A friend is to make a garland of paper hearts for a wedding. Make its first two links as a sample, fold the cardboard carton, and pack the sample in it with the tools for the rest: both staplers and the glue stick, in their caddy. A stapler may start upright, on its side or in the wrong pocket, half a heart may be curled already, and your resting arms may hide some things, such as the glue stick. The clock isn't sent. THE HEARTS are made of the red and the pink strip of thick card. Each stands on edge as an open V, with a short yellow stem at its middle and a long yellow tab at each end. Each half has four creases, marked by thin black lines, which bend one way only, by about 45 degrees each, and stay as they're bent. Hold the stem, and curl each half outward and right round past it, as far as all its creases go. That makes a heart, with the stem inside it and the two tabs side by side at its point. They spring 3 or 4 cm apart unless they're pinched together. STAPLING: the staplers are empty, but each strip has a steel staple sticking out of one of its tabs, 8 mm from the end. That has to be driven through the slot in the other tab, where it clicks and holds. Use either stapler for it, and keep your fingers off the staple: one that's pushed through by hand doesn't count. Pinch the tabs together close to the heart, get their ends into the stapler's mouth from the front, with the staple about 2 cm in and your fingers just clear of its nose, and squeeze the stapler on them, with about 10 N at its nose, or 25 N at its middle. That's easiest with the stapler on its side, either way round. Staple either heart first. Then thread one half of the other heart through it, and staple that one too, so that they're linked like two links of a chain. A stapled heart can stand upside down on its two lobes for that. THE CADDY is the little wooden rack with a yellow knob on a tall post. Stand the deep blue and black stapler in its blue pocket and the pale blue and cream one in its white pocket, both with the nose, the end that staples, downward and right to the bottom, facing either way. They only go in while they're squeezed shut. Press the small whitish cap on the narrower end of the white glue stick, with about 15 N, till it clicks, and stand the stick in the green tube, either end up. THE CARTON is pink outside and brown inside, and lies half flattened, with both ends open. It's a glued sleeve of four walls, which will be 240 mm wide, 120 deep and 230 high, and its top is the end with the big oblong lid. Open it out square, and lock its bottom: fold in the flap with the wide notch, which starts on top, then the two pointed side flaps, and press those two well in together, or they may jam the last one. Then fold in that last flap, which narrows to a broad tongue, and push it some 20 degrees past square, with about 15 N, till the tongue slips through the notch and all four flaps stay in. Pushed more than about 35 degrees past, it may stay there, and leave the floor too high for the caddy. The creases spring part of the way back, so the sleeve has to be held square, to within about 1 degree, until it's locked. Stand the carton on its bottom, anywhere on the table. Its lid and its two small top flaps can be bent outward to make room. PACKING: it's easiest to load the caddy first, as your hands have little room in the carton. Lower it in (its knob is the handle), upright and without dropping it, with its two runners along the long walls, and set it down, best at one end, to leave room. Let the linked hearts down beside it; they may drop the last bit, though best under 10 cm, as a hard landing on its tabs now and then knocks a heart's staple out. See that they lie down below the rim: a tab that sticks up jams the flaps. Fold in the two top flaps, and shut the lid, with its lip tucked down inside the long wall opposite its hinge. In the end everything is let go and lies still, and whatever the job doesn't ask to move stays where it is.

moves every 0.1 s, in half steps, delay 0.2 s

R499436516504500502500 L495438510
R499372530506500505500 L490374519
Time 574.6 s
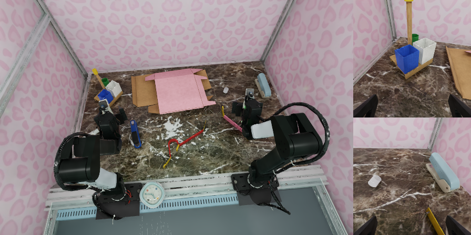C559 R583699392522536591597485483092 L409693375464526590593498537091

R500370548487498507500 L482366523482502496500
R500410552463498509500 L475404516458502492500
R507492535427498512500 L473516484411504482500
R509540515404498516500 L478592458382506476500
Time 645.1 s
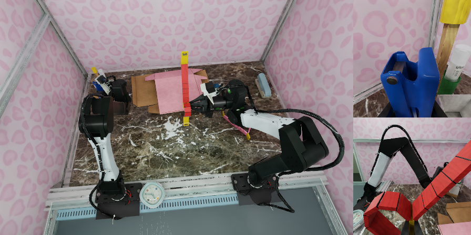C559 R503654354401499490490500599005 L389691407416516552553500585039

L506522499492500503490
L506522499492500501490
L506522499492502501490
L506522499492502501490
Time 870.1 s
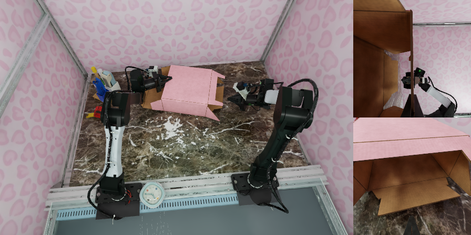C559 R560702399416540537539496592000 L485689423594499534499400500002

R494494495497496510500 L496530498492500503499
R495494494495496510500 L496530498492500503498
R494494495495498510500 L498530498490500503498
R494494495495498510500 L496530498490500503498
R494494495497498510500 L496530498492500503499
R492466501501498508500 L498532498490500503499
R489436509503500508500 L498536496488500503498
R487426511505500508500 L498538496488500503498
R485400515509502507500 L498542496486500503499
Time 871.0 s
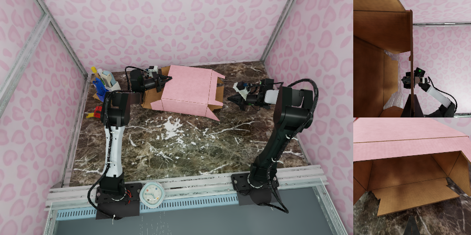C559 R560702399416539538539496592000 L485689423594499534499400500002

R481390516511502507500 L498546496484500503498
R479402514507502507500 L501548494484500503498
R461410513503502506500 L498568496476500504499
R447416511499502506500 L496588496467498505499
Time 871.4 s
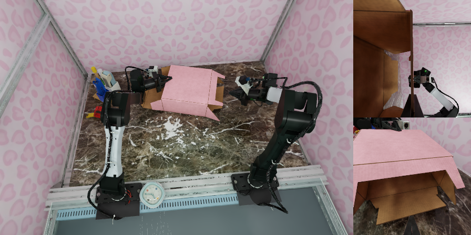C559 R560691402417537542542491591000 L485689423594499534499400500002

R449432510 L496592496465498505498
R437450509495504506500 L496586504469496505498
R427470506494506505500 L497580510469496505498
R442482503494504503500 L495580508469496505498
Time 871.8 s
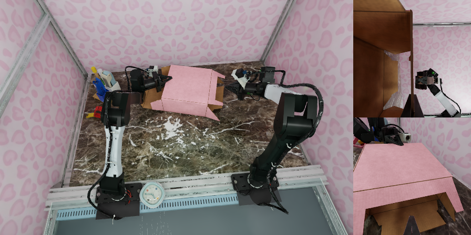C559 R553682403416535541541492591000 L485689424594499534499400500002

R449504504490504503500 L496580504469496505498
R461520511488506503500 L494580499469496505498
R473530510490506503500 L496550500478498504498
R479538506492502503500 L496520500488498503498
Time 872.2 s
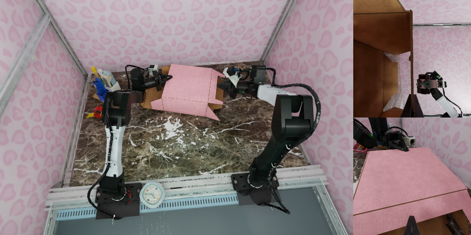C559 R544681403416536541542495591000 L486689425594500534499400500002

R488542503494502501500 L496490502496498502498
R492528503 L496488502
R490530501 L498472500502500500498
R488536501 L498456498508500501498
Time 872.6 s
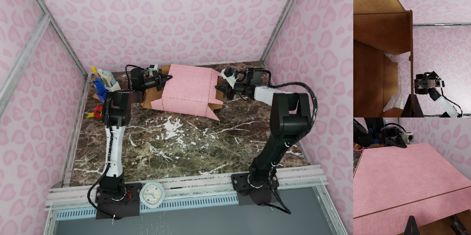C559 R542685404417537541543498590000 L486689426594500534500400500002

R482542500 L499488494500500500498
R476540502 L499518490494502501498
R474538500494500501500 L499532488490502501498
R464538499492500501500 L499532488490502501498
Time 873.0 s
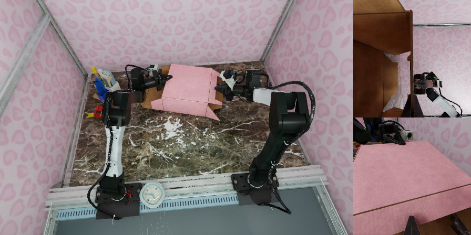C559 R542688405417536542544496590000 L486689426594500534500400500002

R454538498490500501500 L499530488490502501499
R452530500490498501500 L506552480482504502499
R454522500492498501500 L512572473474508504498
R442502501496494504500 L521582466470512503499
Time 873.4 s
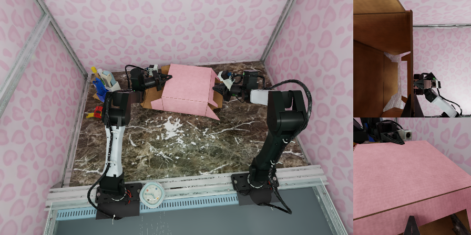C559 R539690407417535544545494589000 L485689426594500535499400500002

R425484504499490506500 L526590460467514505498
R427494490497486506500 L532588457467516505498
R428508472495482508500 L540588451467520505499
R435508466495480508500 L545588448468520503499
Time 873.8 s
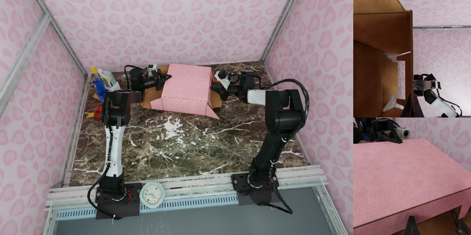C559 R537691409419536545547495588000 L484689427593499537499400500002

R437508466495480508500 L545588448468520503498
R440512469493482507500 L536560459476518504499
R446516469492484505500 L529534468484514503499
R450518472492486505500 L520508480490510503498
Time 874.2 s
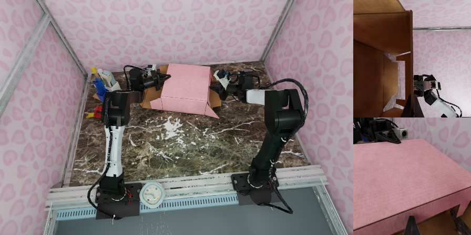C559 R536691409419536546548495588000 L483689427593499537499400500002

R450518472492486505500 L520504480492510503499
R481516468494488503500 L517488483498508502499
R511512465496490502500 L515472487504508502498
R540510459498492502500 L511456491508506501499
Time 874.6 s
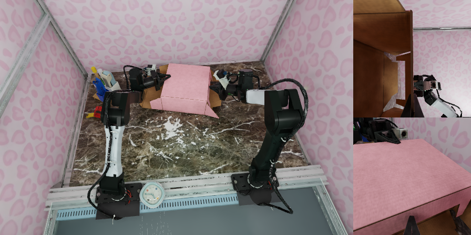C559 R536691409419536547548495587000 L483689427593499537499400500002

R535504465498494502500 L511458491508506501499
R538508475498496502500 L511476487504506500498
R532516483500496500500 L511496485498506502498
R536536479496496500500 L512514483494506501499
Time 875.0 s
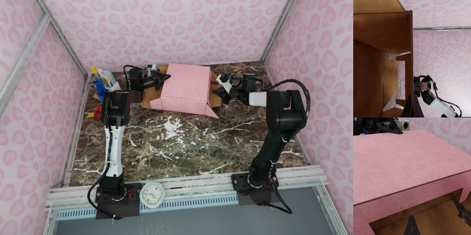C559 R541695406419538545548497588000 L483689427593500537499400500002

R540552479492498499500 L510534481490508501498
R540570479490500497500 L512532481490508501499
R538584479490500497500 L512532481490508501498
R524566480492498499500 L512530481490508501498
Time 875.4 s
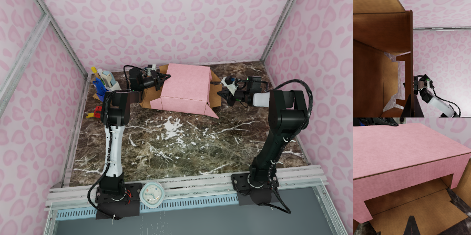C559 R548700405421540546549496587000 L483689427593500537499400500002

R515560487 L512530481490508501498
R507558493 L512530481490508501498
R503556492 L512530481490508501499
R503550490 L510532481490508501498
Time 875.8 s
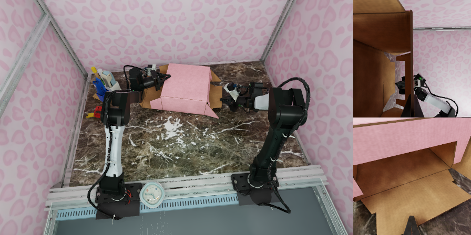C559 R553710403423544546551499586000 L483689427593500537499400500002

R499526492 L510530481490506501498
R499514492 L510530481490506501498
R505486484502496504500 L510530481490506503499
R514458477505496506500 L512530481490508503499
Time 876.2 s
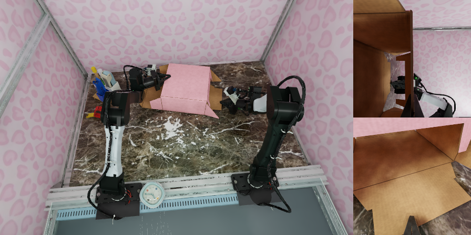C559 R553716403422543546550498587000 L483689427593499537499400500002

R521430470507496509500 L512532481490508503498
R514428473509494509500 L512530481490508503499
R516420479513490509500 L512530483490506503499
R518432477509488511500 L512530483490506503498
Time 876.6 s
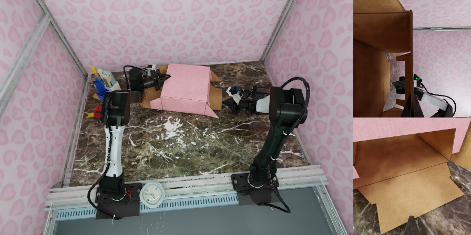C559 R557712401423542548551496586000 L483689427593499537499400500002

R522438478507488511500 L512530483490506503499
R519436486509488511500 L512530481490508503498
R507446491509488509500 L512530481490508503498
R495470486503490508500 L512530481490508503498
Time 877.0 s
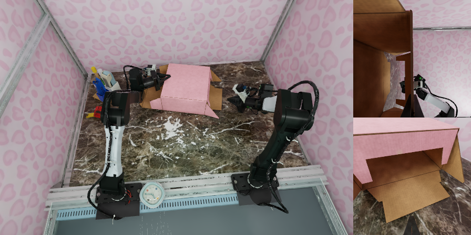C559 R562704400421538548550493587000 L483689427593499537499400500002

R490490481497492510500 L512530483490506503498
R490498481495494510500 L512530483490506503498
R490502481493494509500 L512530483490506503498
R490508479491494509500 L512530481490506503498
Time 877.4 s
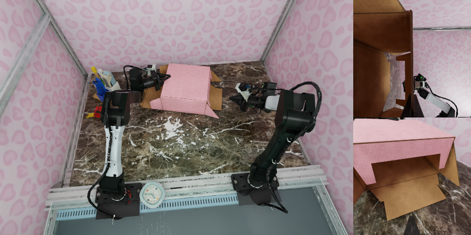C559 R563701399420536547548492587000 L483689427593499537499400500002

R490512477491494509500 L512532481490506503498
R490518475489496509500 L512532481490508503498
R490520475489496509500 L512530481490508503498
R490516479491496509500 L512532481490508503499
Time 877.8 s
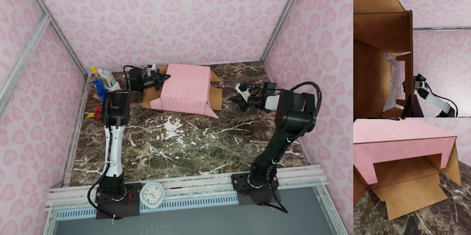C559 R562702398419536546548494588000 L483689427593499537499400500002

R491510485493496509500 L512532483490506503498
R493508487493496507500 L512530483490506503498
R493506489495496508500 L512530483490506503498
R493506489495496508500 L512530481490508503498
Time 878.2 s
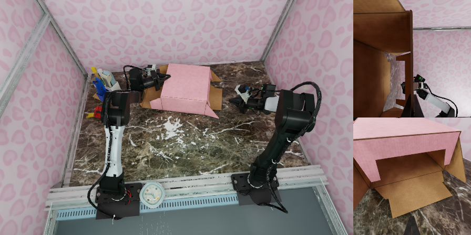C559 R562703397419537546548496588000 L483689427593499537499400500002

R493506489493496507500 L512530481490508503498
R493504489495496508500 L512530481490508503498
R493504489495496508500 L512530483490506503498
R493504489495496508500 L512530483490506503498
R493504489495496508500 L512530483490506503499
R493504489495496508500 L512530481490508503498
R493504489495496508500 L512532481490508503498
R495502492495498506500 L512530481490508503498
R497502494 L512530483490506503498
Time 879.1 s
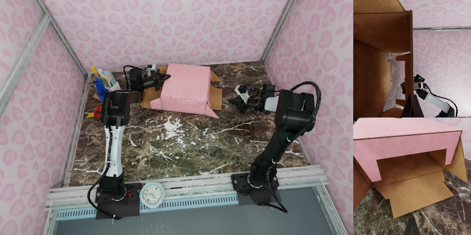C559 R562704396418536545547497588000 L483689427593499537499400500002

R499502494 L512530483490506503498
R498500496 L512532481490506503498
R498502496 L512530483490506503498
R498500496 L512532481490508503498
R498500496 L512530481490508503499
R498500496 L512532481490506503498
R498500496 L512530483490506503498
R498500496 L512530483490506503498
L512532481490506503498
L512530481490508503498
L512530483490506503498
L512530481490508503498
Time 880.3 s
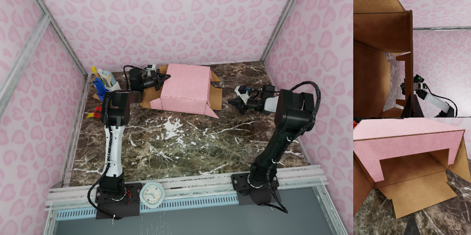C559 R561704395417535544546499589000 L483689427593499537499400500002

R486482519504498502500 L507522491494504501498
R470466540508496505500 L504512500496502502498
R459450561513496507500 L501502508500500502498
R465454557516496505500 L501502508
R457454557515496507500 L500514502496500502498
R451456556513496509500 L501526494492500503498
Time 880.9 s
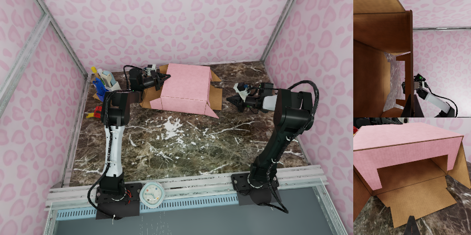C559 R558701399416533543545499589000 L483689427593499537499400500002

R451458554511494507500 L499530492490500503499
R443454555513494507500 L499530492490500503499
R439452555513496507500 L499530492490500503498
R433458550513498507500 L499530492490500503499
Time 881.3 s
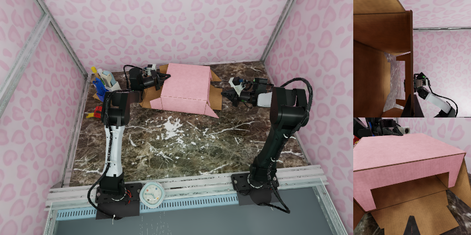C559 R551697405413528541543500590000 L483689428593499537499400500002

R432462548512500505500 L499530492490500503498
R440472543510504503500 L499548490484500503499
R446480540510506499500 L499566488476500504498
R459488533508508499500 L508578481472504504499
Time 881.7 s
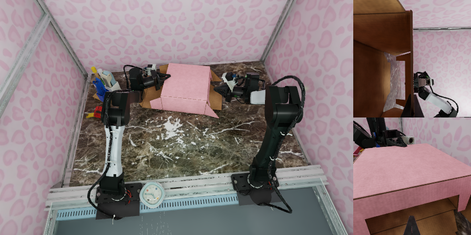C559 R540693409410523537538501592000 L483689428593499537499400500002

R467492529508508497500 L516588473467508505499
R453478528512504499500 L525586466469512505498
R432464524518498500500 L533586461469514505499
R429476510514494499500 L542586455469518505498
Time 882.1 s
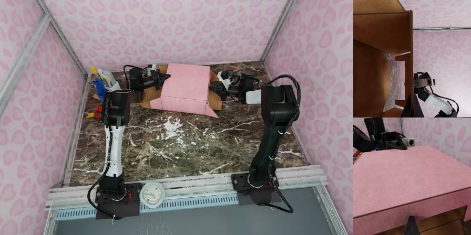C559 R536693410410523537539503592000 L483689428593499537499400500002

R430486494512490499500 L550586450469522505498
R442486493512490501500 L548584450469520505499
R451486492512490501500 L548586450469520505499
R453484492514490501500 L548584450469520505499
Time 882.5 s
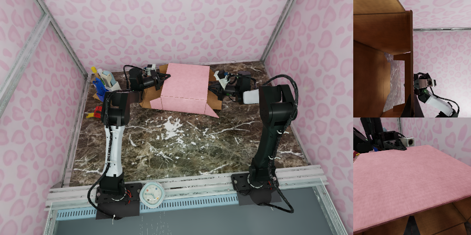C559 R532694411411524538540504592000 L483689428593499538499400500002

R455480492514490501500 L548586450469520505498
R466484499514494501500 L531586463469514505499
R477486506512498499500 L512586475469506505499
R494484499514500497500 L510556481478506504499
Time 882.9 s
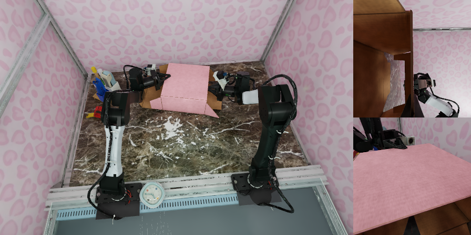C559 R531694411411525538540505591000 L483689428593499538499400500002

R509480493514500495500 L509528487488504503498
R513478491514500495500 L509520487490504503499
R527466490519502494500 L505490492498504502499
R539456491521504492500 L502462498508502501499
R537456493521504492500 L500454500510502501498
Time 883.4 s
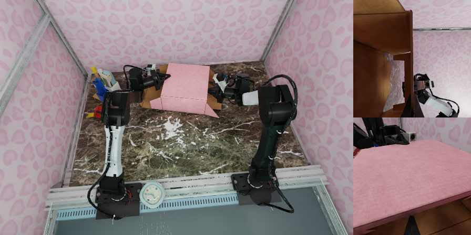C559 R532697408411526537540506592000 L483689428593499538499400500002

R551472490519504492500 L500482496502502502499
R562492483513504489500 L501510494496502502498
R572506478509504487500 L501532490490502503498
R574516478507502487500 L501532490490502503498
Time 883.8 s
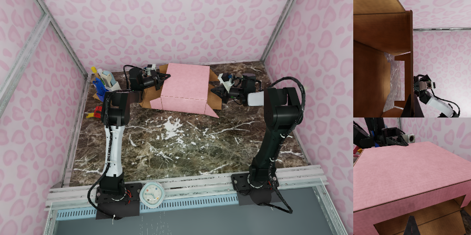C559 R539694406412527540542502591000 L483689428593499538499400500002

R566518478507500489500 L501530490490502503499
R558522475507498489500 L501530490490502503499
R546522476505498490500 L501530490490502503499
R539514487509496491500 L501530490490502503498
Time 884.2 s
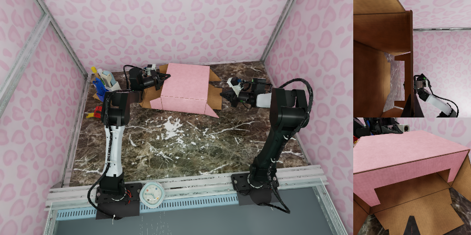C559 R551699403415531542545502589000 L483689428593499538499400500002

R532506497511496491500 L501530490490502503499
R530502505511496493500 L501530490490502503498
R525500512511496493500 L501530490490502503499
R515500509508496495500 L501530490490502503499
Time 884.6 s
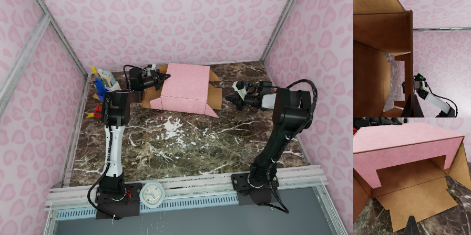C559 R558702400416534542545501589000 L483689428593499538499400500002

R506504503506496497500 L501530490490502503499
R500506498502496498500 L501530490490502503499
R498510496 L501530490490502503499
R499514492500498498500 L501530490490502503498
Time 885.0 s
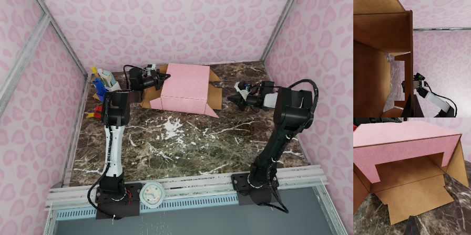C559 R560702400416534542545500589000 L483689428593499538499400500002

R499512494 L501530490490502503499
R500510496 L501530490490502503499
R500506502 L501530490490502503498
R500504502 L501530490490502503499
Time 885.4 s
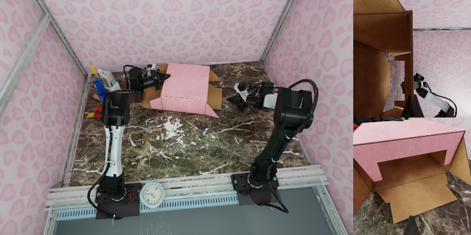C559 R560704399416535541544501590000 L483689428593499538499400500002

R500504502 L501530490490502503498
R500504502 L501530490490502503498
R502504502 L501530490490502503499
R500504502 L501530490490502503499
R500504502 L501530490490502503499
R500504502 L501530490490502503499
R502504502 L501530490490502503498
R502504502 L501530490490502503499
L501530490490502503498
L501530490490502503499
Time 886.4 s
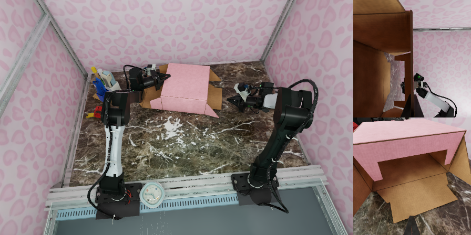C559 R560704399416535541544500590000 L483689428593499538499400500002

L501530490490502503499
R496498474504502498500 L501528492492502503499
R493496443508504499500 L499528494492500503499
R490488427512506499500 L499526494492500503498
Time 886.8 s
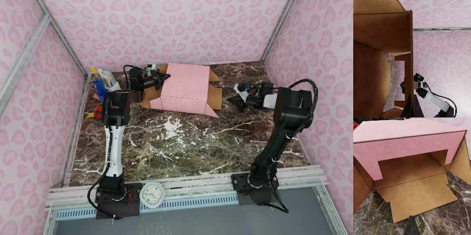C559 R560704398416535541544500590000 L483689428593499538499400500002

R490478433518508498500 L499528494492500503499
R491476445520508498500 L499530494492500503499
R489488445514508499500 L499530494490500503499
R479494444512508499500 L499530494490500503499
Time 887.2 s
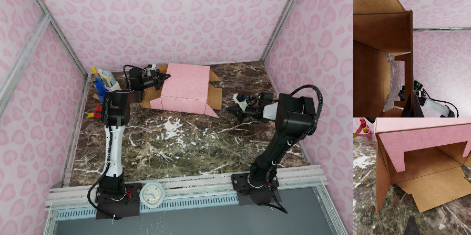C559 R557707384416534542545500589000 L483689428593499538499400500002

R468492447512510499500 L499530494490500503499
R471490463512508497500 L499530494490500503499
R459494486508508497500 L499546492484500503499
R451502506502508498500 L499562490478500504498
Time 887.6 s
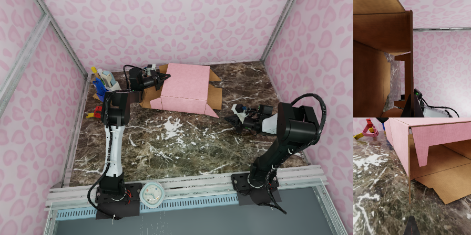C559 R553709370416533544547501588000 L483689428593499538499400500002

R454494540504508498500 L497576488474500504499
R470482574508512499500 L497588486469500505499
R488472587514514497500 L497592486467500505499
R499468600516512497500 L497592484467500505498
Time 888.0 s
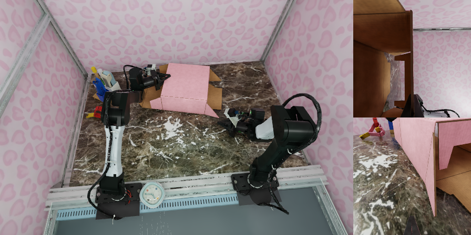C559 R545711368415533542545502589000 L483689428593499538499400500002

R506476599512510497500 L497590486467500505499
R503484603506508499500 L497590484467500505499
R499486602504508498500 L497590484467500505499
R480488595502508498500 L497590484467500505498
